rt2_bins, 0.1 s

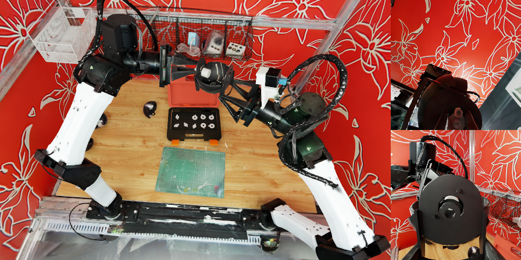R 224 -83 501, 45 88 14, 89 -44 -5, 59. L 269 8 534, 9 -99 -11, 42 -7 90, 16. Camera -153 -9 897, 54 1 -84, 6 -100 2

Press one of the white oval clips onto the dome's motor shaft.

0 128 128 127 128 128 128 129 128 128 128 128 128 128 225
